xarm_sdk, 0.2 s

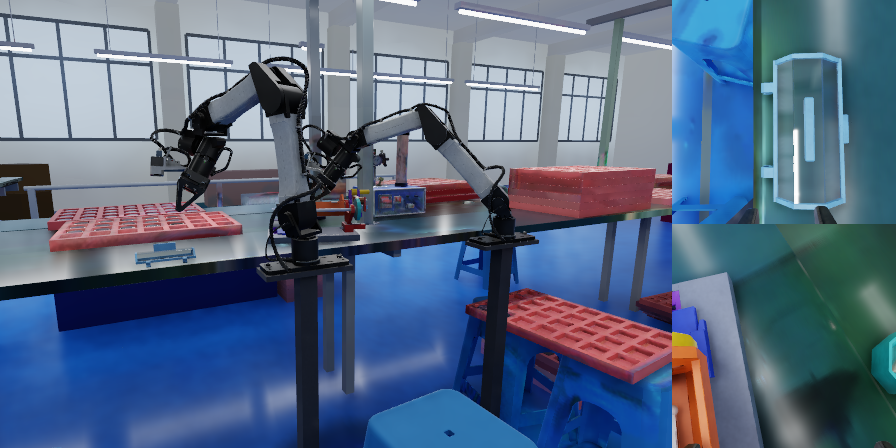R 413 120 116, 29 55 -78, 87 -49 -2, 75. L 244 552 137, -16 51 -85, 98 1 -18, 25. Camera -882 649 288, 89 -42 -18, -43 -90 0
right.set_servo_cartesian([413.3, 120.3, 116.0, -178.9, -38.7, 60.2])
right.set_gripper_position(683)
left.set_servo_cartesian([244.2, 551.6, 137.0, -168.0, -30.2, 84.5])
left.set_gripper_position(224)

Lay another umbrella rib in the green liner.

right.set_servo_cartesian([438.1, 114.9, 139.7, -178.0, -47.0, 56.1])
right.set_gripper_position(724)
left.set_servo_cartesian([244.3, 551.8, 137.2, -168.0, -30.3, 84.5])
left.set_gripper_position(221)
